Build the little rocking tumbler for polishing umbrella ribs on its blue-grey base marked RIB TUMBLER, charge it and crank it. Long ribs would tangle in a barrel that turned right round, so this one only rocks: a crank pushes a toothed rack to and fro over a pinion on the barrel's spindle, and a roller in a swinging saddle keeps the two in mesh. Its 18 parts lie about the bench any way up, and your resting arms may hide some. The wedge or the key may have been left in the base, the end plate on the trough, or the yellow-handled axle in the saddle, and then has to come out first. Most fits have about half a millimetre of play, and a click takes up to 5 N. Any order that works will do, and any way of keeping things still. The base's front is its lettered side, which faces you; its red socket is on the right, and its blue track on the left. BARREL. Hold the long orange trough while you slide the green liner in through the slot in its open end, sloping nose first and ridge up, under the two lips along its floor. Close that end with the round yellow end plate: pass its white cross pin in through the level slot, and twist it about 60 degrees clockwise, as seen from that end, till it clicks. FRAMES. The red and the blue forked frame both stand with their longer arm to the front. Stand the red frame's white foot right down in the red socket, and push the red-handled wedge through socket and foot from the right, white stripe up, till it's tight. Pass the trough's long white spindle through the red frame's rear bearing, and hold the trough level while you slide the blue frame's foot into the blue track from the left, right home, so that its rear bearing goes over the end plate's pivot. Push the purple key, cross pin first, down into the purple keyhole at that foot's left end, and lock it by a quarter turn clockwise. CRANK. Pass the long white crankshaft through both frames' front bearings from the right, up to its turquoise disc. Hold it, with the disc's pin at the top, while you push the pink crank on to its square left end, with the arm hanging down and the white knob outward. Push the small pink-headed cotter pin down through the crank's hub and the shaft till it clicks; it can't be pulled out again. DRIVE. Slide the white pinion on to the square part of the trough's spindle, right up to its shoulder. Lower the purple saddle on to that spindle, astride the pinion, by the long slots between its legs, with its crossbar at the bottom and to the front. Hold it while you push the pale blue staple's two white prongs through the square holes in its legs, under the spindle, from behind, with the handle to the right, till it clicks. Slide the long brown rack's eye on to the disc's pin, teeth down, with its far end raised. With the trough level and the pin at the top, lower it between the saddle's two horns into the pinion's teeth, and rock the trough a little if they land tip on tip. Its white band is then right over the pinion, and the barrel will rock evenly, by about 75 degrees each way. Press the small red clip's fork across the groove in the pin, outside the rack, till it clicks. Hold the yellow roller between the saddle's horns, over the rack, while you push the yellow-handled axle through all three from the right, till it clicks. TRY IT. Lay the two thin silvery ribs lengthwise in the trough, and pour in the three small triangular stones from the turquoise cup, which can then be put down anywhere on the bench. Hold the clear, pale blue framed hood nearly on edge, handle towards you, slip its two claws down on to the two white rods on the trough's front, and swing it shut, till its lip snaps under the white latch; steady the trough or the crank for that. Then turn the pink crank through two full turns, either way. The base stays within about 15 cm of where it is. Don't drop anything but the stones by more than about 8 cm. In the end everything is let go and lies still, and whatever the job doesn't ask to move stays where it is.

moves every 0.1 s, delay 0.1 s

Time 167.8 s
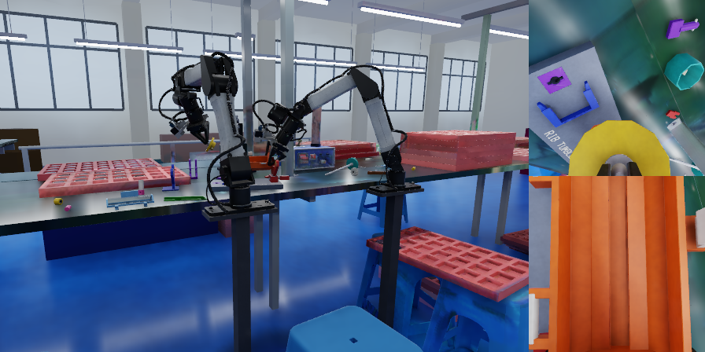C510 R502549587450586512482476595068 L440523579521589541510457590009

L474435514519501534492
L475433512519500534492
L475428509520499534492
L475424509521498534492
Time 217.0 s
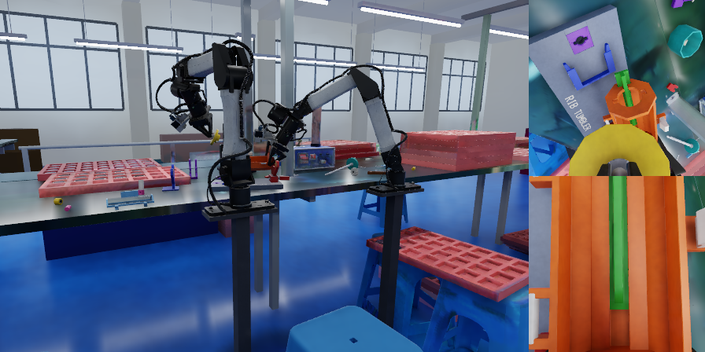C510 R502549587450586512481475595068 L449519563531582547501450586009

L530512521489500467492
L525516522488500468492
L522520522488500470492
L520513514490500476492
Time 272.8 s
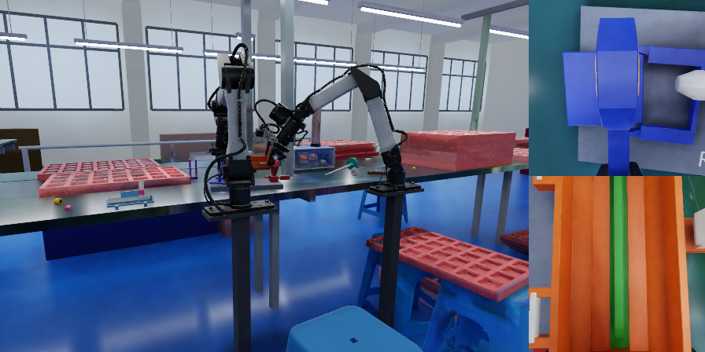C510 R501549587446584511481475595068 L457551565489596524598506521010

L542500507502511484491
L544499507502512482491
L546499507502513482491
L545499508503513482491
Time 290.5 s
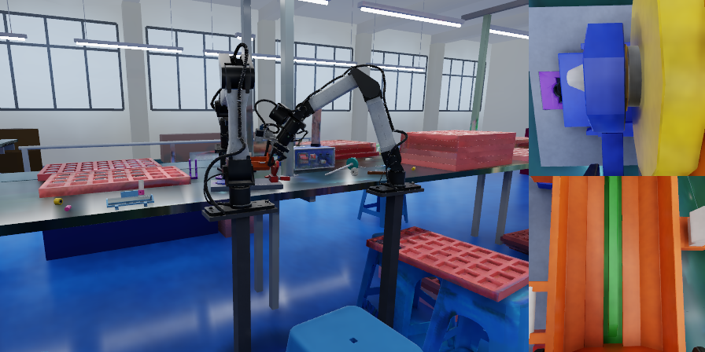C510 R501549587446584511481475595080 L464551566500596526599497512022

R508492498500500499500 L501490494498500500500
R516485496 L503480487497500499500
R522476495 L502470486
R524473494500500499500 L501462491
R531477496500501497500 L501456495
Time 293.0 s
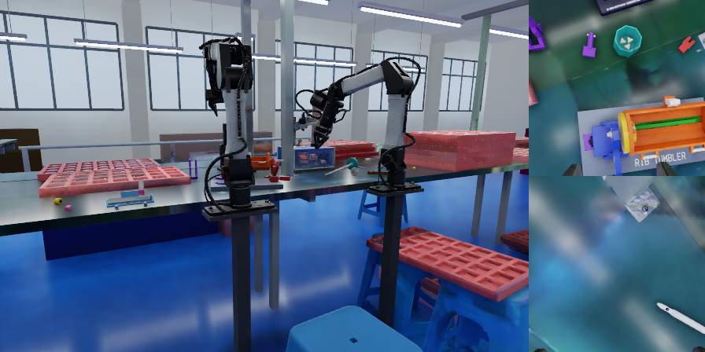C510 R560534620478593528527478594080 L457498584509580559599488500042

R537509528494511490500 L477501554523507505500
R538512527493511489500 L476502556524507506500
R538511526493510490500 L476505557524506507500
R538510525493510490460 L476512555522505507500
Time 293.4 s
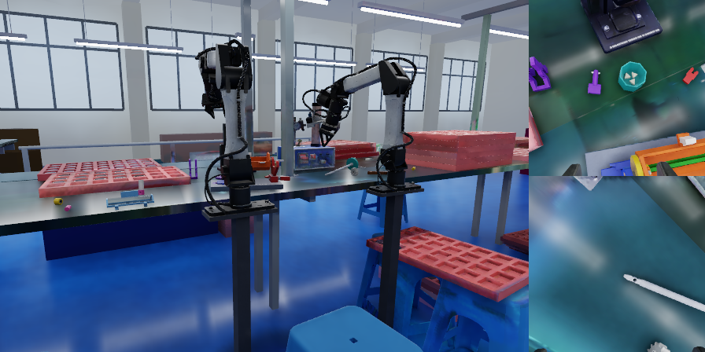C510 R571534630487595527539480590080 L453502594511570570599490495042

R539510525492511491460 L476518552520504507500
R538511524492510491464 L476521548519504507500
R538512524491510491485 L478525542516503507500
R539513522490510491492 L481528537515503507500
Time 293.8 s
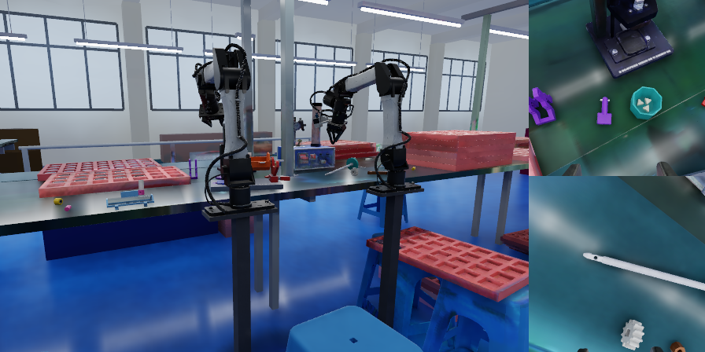C510 R583534639495597525550480585028 L448512602511563577599493491042

R538513522490510491500 L483529534514502506500
R540513521490509492500 L485532529513502506500
R540513520489509492500 L486534526512502505500
R539513519489509493500 L487534523512502505500
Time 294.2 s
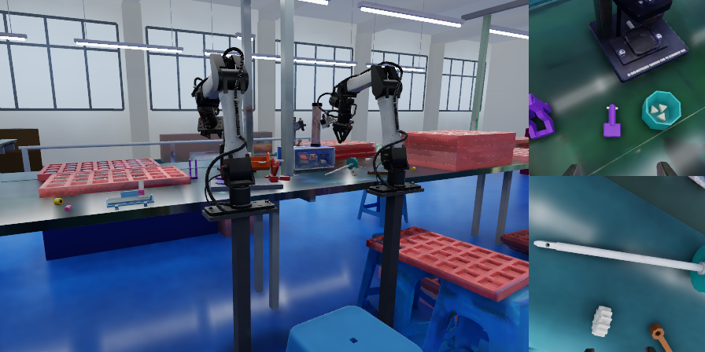C510 R594534649502598521559482579027 L446525606511560579599495490042

R537513520488508493500 L489534520512502505500
R535514519488508494500 L490535516511502505500
R534514519488507494500 L492536514511502505500
R525515509489505495500 L491521515510501505500
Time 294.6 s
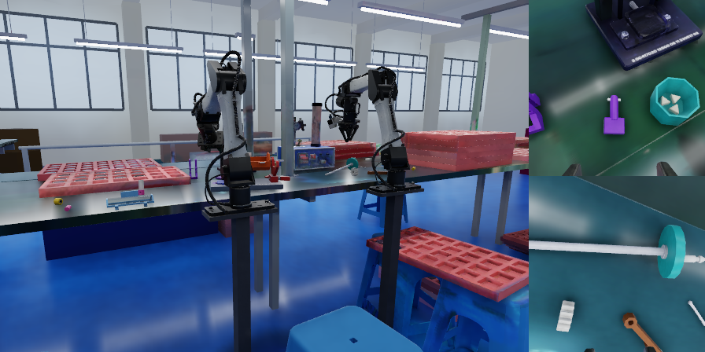C510 R604533659507598517567483573027 L446539606511559580599496489042

R522517508490504495500 L493522512510501505500
R520518510490503496500 L494522510510501505500
R520518516491503496500 L495529507508501504500
R519519512491503496500 L495526507506501503500
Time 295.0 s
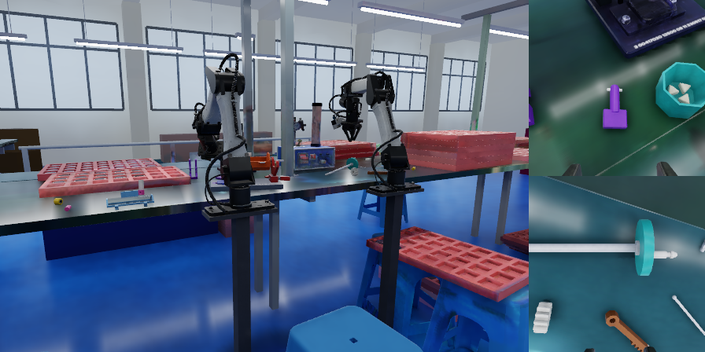C510 R609533665509598515570483569027 L447549605511557581599497489042

R517524506491502497500 L496520509507501503500
R514525503492501497500 L496514511508501504500
R513526504493501498500 L497514511507501504500
R512525506494501498500 L498515510505501503500
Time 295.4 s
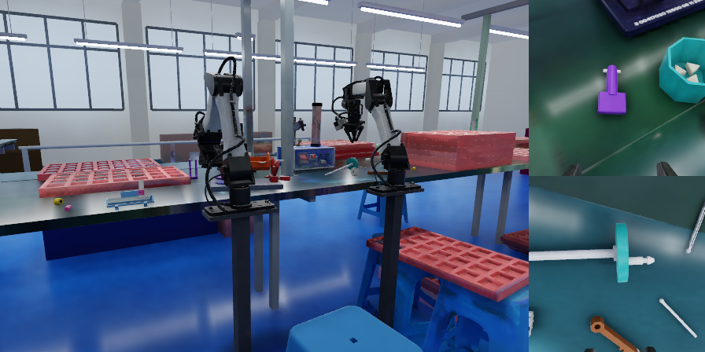C510 R612536668510599513572484568027 L447555605511557582599497489042

R510524506495501498500 L498512510505501503500
R508523504495500498500 L497510512505500503500
R506524502495500498500 L497510513505500502500
R506525501494500498500 L498510514504501502500
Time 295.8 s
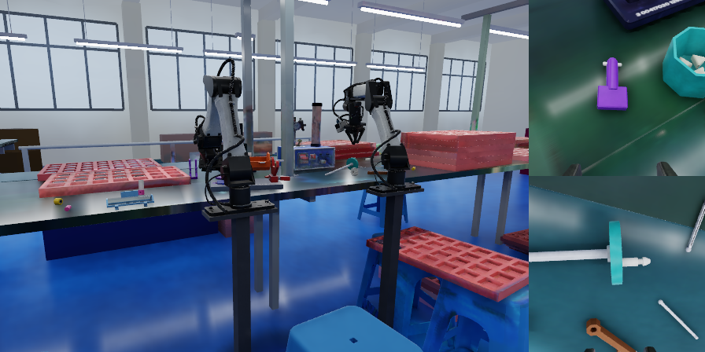C510 R614537669511599512573484567027 L447558605511556582599497489042

R506528500494500498500 L499509515503501502500
R507530500494500498500 L499506516504501502500
R507528499494500498500 L499502516505501502500
R506526499494500498500 L499498517505501503500
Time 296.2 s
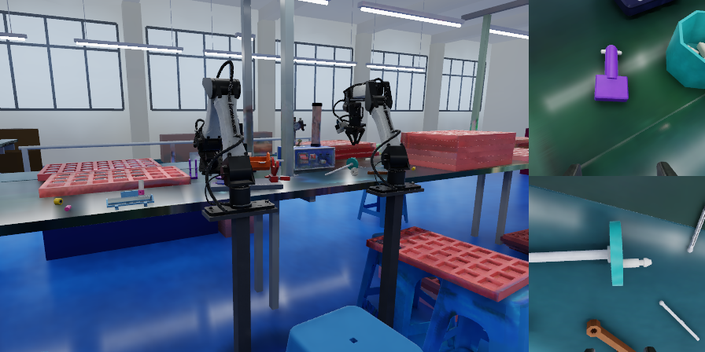C510 R614539669511599510573485567027 L447562605511558580599496489042

R506524500495500498500 L499496517506501503500
R505524500495500498500 L498495517506501503500
R505524500495500498500 L497495517506501503500
R505523500495500498500 L497495517506501503500
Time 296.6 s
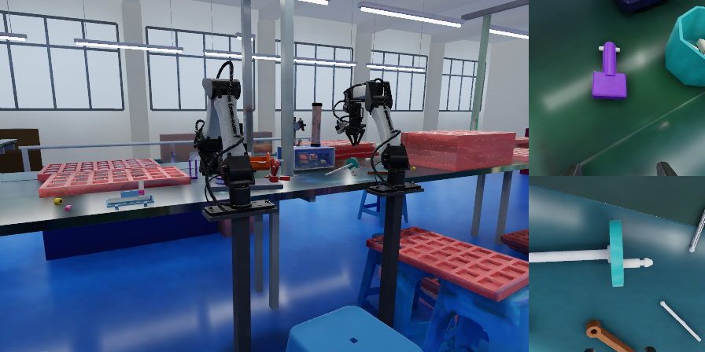C510 R614540669511599510573485567027 L447562605511558580599496489043

R505521500495500498500 L498495515506500503500
R504515500497499499500 L498494511505500503500
R502506500 L498494507504500502500
L497496504
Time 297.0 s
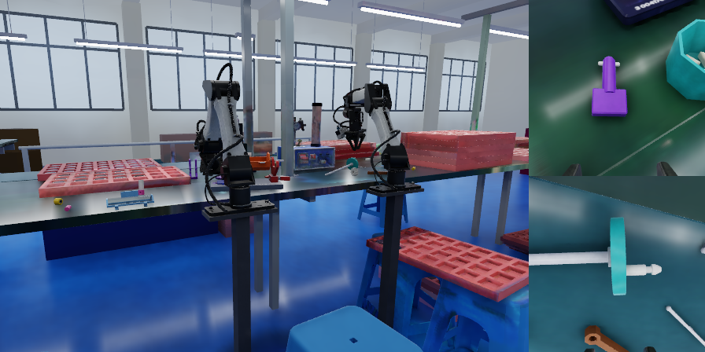C510 R615546668513599506572487568027 L447561608511555583599498488043

R499496501 L497499502
R499496500 L498501499
R499496500 L498502498
R499497500 L499502498
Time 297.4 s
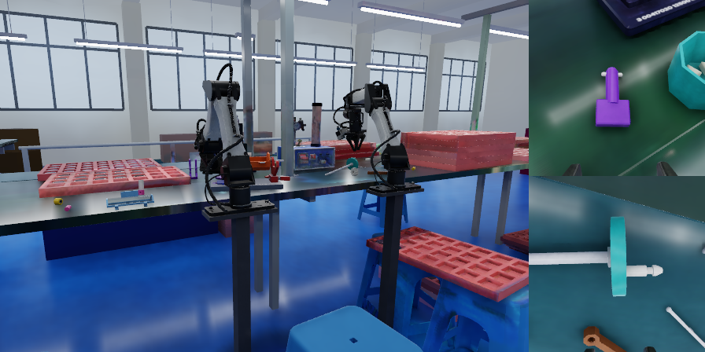C510 R615546669513599506572487568027 L447561609511554584599499488043

R499497500 L499502498
R499497500 L499502499
R500497500 L499502498
R500497500 L499501499
R499497500 L499502499
R500497500 L499502499
R499497500 L499502499
R500497500 L499501499
R500497500 L499501499
R500497500 L500502499
R500497500
R500497500 L499504507500499500500
R500497500 L497507515501497500500
R500498500 L497509520501497500500
R499497500 L500507522502497500500
R499497500 L502500519503499501500
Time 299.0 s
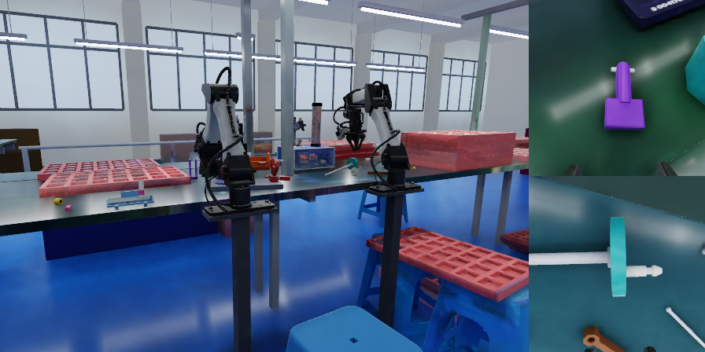C510 R615546669513599506572487568027 L445566613508556582600499491043

R500497500 L503498518504499501500
R500498500 L503497516504500501500
R500498500 L503498515503500500500
R499498500 L504498513503500500500
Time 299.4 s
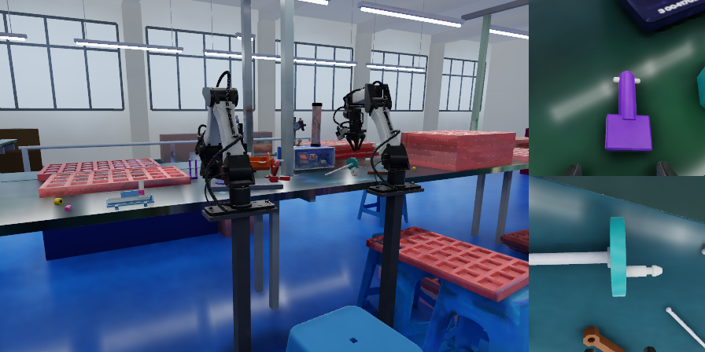C510 R615546669513599506572487568027 L445568616508555583600500491043

L505498512503501500500
L505499511
L505498511
L506499510
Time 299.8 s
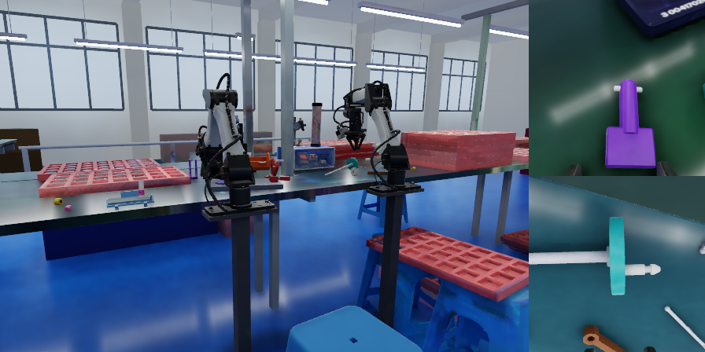C510 R615545669513599507572486568027 L445568619508555583600500491043

L506499508
L506499506
L506499505
L505499504
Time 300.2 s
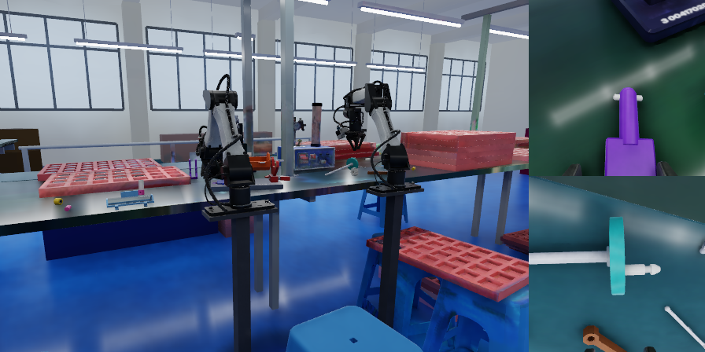C510 R615545669513599507572486568027 L445568620508554584600500491043

L505499504
L505499504
L505499503
L503499502
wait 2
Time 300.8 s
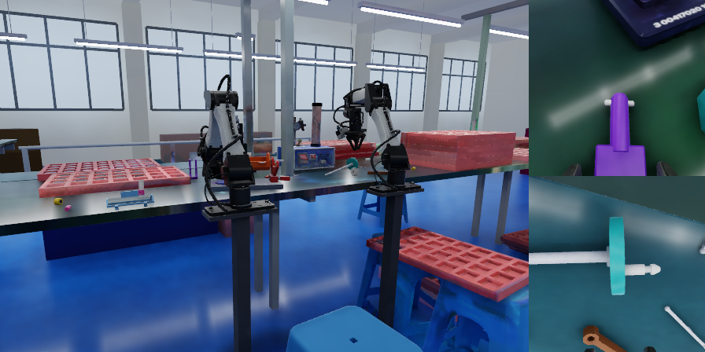C510 R615545669513599507572486568027 L447568620508554584600500490043

L499499500500500500482
L499499500500500500482
L500499500500500500490
L500500500
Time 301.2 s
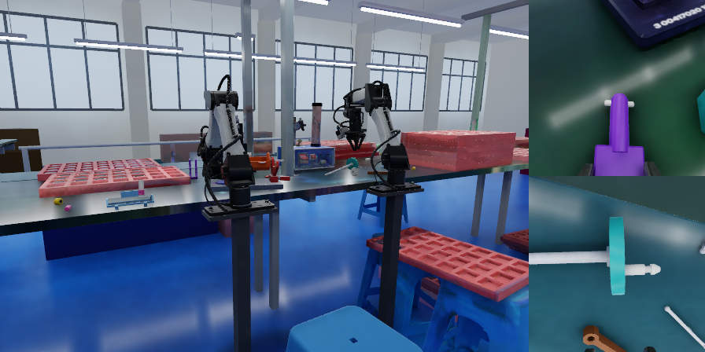C510 R615545669513599507572486568027 L447568621508553584600500490028

hold
hold
L500500500500500500472
L500500500500500500472
L499500500500500500473
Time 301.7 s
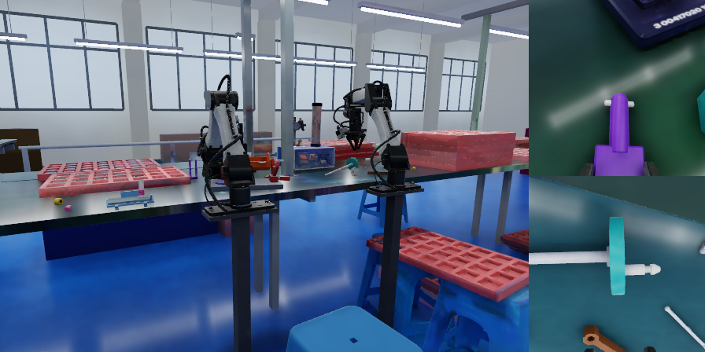C510 R615545669513599507572486568027 L447568621508553584600500490027

L500500500500500500473
L500500500500500500473
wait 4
L500494498499500499490
L501489496497500498490
L502479494495499496490
L502469492494499495490
L501453488491496490490
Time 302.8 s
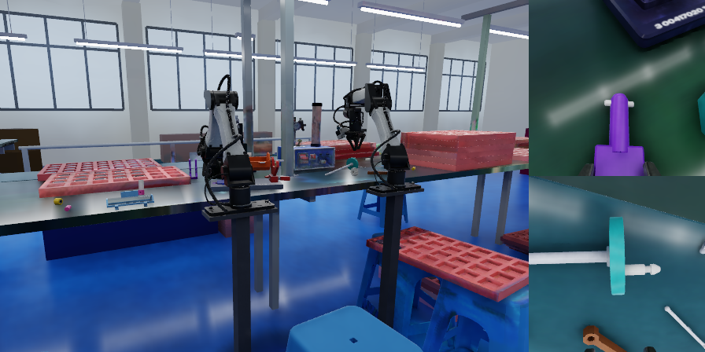C510 R615545669513599507572486568027 L447568620509556582600497491027

L499437487489494486490
L498432484488491483490
L499437478487490481490
L502458470484489478490
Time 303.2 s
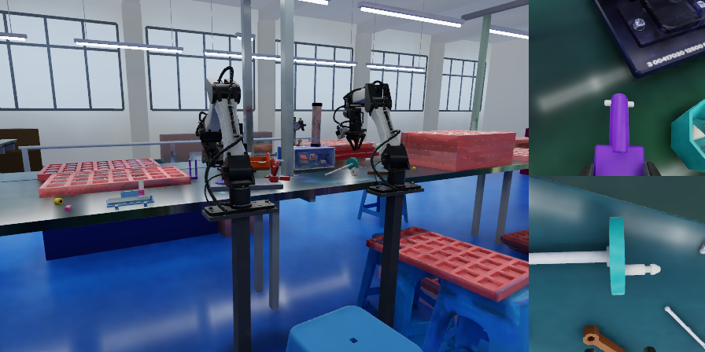C510 R615545669513599507572486568027 L446549621510561579599486498027

L502475466482488477490
L503485465481488476490
L504485465482488476490
L505482467484487477490
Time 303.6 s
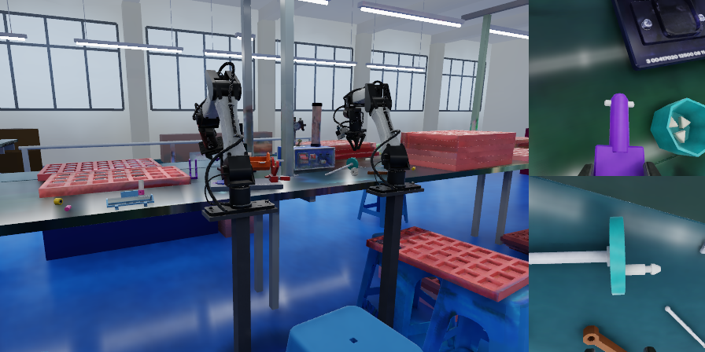C510 R615545669513599506572486568027 L445546615513571569594468515027

L505482467484487477490
L506483467484487478490
L506483467485486478490
L507486466484486478490
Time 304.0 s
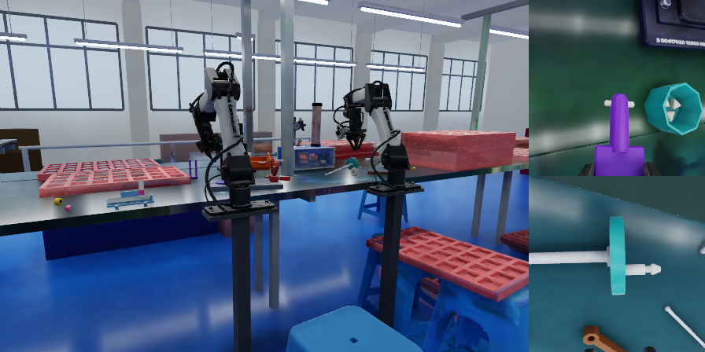C510 R615545669513599506572486568027 L444544609517577561584456533027

L508489465483485478490
L509488465483485478490
L509490465483485478490
L510492464482485478490
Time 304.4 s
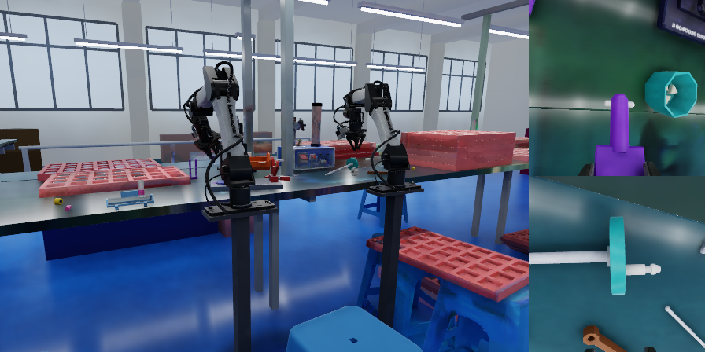C510 R615545669513599506572486568027 L444542603521582553570449551027

L510494464481484478490
L511495464481484478490
L511498463480484477490
L512501463479484477490
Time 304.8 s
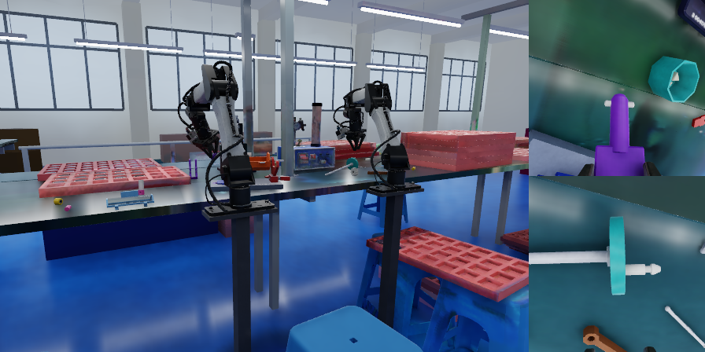C510 R615545669513599506572486568027 L445540597525585546553448567027

L512501463478483477490
L514501463477483477490
L515500463477483477490
L515498463477483478490
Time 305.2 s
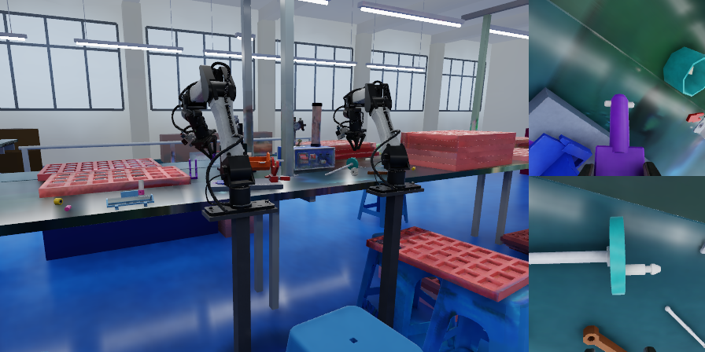C510 R615545669513599506572486568027 L445541591531587538533453582027

L515498462477482478490
L515497462477482478490
L515496463477482478490
L515496464476482478490
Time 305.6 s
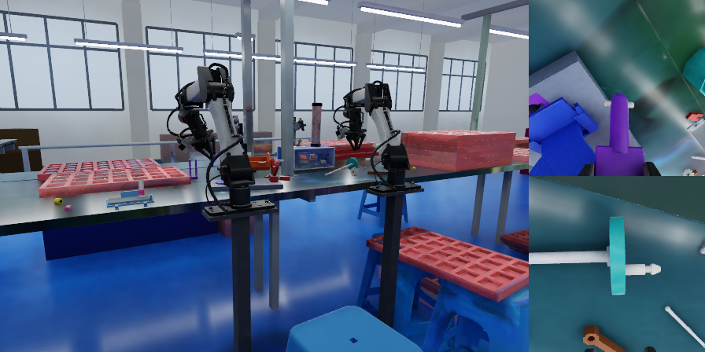C510 R615545669513599506572486568027 L446541585537588529513464592027

L515497465476482478490
L516500466477482479490
L515502467477483479490
L515506470480487482490
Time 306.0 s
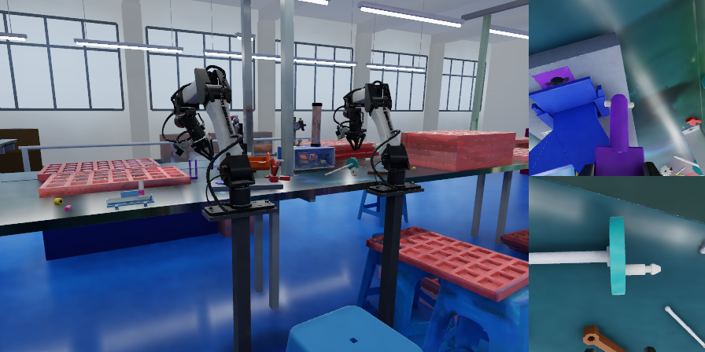C510 R615545669513599506572486568027 L446542580543587523495477597027

L515509473483490484490
L515509475486493486490
L516507476488494487490
L516508476489496487490
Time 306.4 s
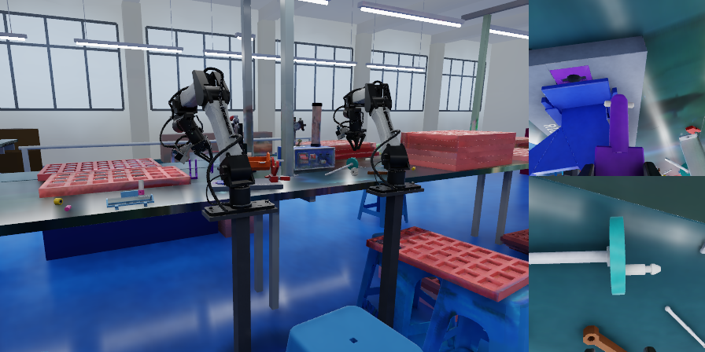C510 R615545669513599506572486568027 L446545578546587519487485598027

L515508478490497488490
L514509479491497489490
L514509479491498489490
L513509480491498490490
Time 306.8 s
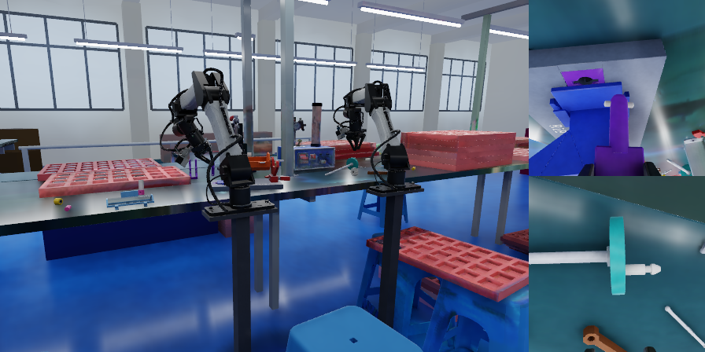C510 R615545669513599506572486568027 L448548576548586517486489598027

L512505482492498490490
L512503483493498491490
L512502483493498491490
L511501483493498491490
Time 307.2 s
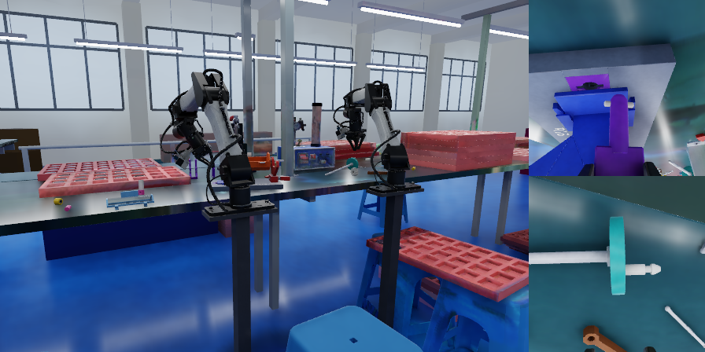C510 R615545669513599506572486568027 L448549576549586516486490598027

L512501483493498491490
L512501483493498491490
L511500484494498492490
L509497487495499493490
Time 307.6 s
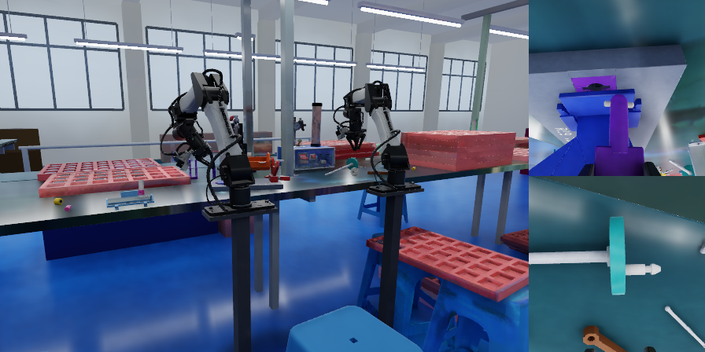C510 R615545669513599506572486568027 L449550574551585515485492598027

L508496490496499495490
L506496493497500497490
L504497495498500498490
L502498497
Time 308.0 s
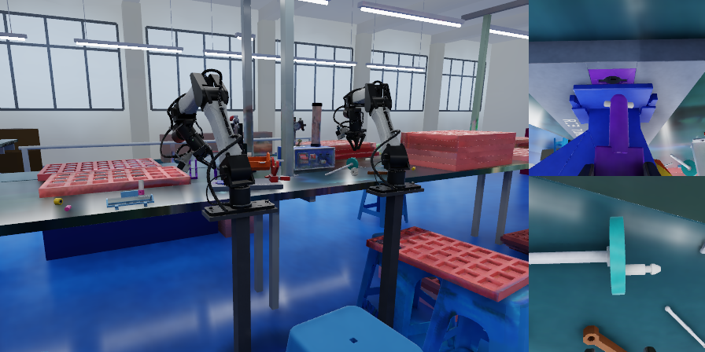C510 R615545669513599506572486568027 L450550572555583513483496599027

L501498498
hold
hold
hold
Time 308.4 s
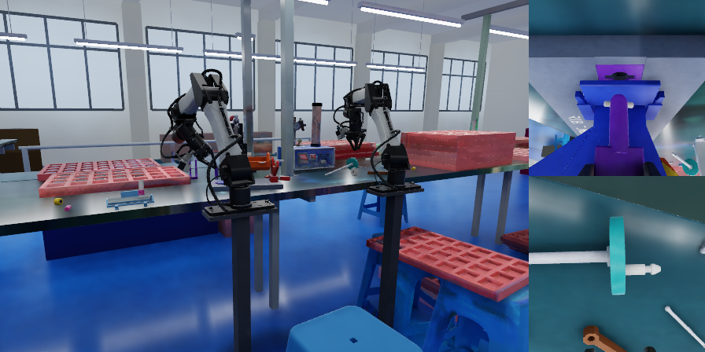C510 R615545669513599506572486568027 L451550572556582512483497599027

hold
L499502501
L498505501500500499490
L497507501500499498490
L497507501
L498507501
L499507502
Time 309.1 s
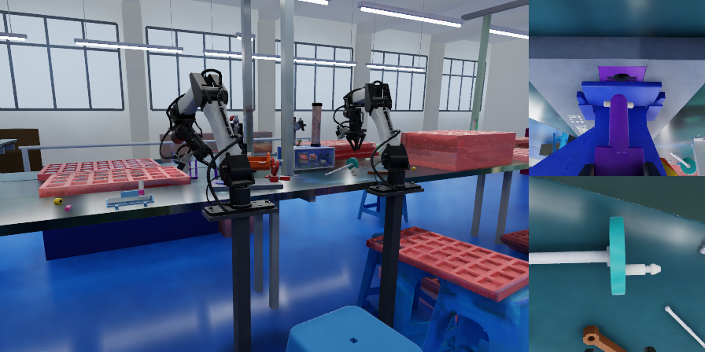C510 R615545669513599506572486568027 L450550571556582513482497598027

L499507502
L499507502
L499506502
L499503502
